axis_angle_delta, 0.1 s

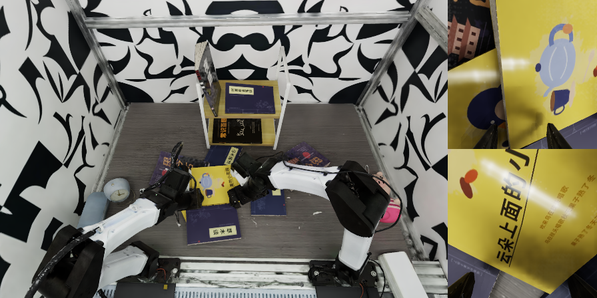R 239 2 31, 6 28 -96, 50 -84 -22, 87. L 231 174 44, 43 -30 -85, -2 -95 32, 46. Camera -122 45 873, 57 3 -82, 2 -100 -2

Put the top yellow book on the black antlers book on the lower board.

right position: -1.0 0.0 -1.2; rotation: -0.35 0.91 0.21 2.4; gripper: 8.8
left position: -1.5 0.0 -2.0; rotation: 0.43 0.89 0.16 5.3; gripper: 4.7
